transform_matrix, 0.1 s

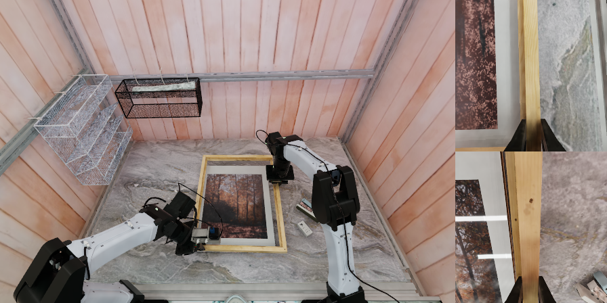R 429 -181 61, 7 -1 -100, -4 -100 0, 14. L 178 107 59, 0 -47 -88, -100 4 -2, 13. Camera -123 -7 828, 70 3 -72, 1 -100 -3
right matrix: 0.997 -0.038 0.072 0.429 -0.037 -0.999 -0.007 -0.181 0.072 0.005 -0.997 0.061; gripper: 0.014
left matrix: -0.043 -0.999 -0.004 0.178 -0.882 0.040 -0.470 0.107 0.469 -0.016 -0.883 0.059; gripper: 0.013

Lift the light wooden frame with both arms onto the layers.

right matrix: 0.996 -0.034 0.083 0.426 -0.035 -0.999 0.016 -0.169 0.082 -0.019 -0.996 0.062; gripper: 0.000
left matrix: -0.021 -1.000 -0.008 0.171 -0.886 0.022 -0.463 0.115 0.463 -0.003 -0.886 0.059; gripper: 0.000
